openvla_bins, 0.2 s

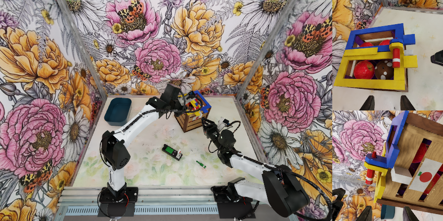R 220 63 831, -39 -68 62, 26 56 78, 37. L 108 -24 794, 62 1 79, 43 83 -35, 32. Camera 879, 1 -64 -77

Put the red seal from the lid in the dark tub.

125 128 127 126 125 131 100 133 128 131 127 129 130 85
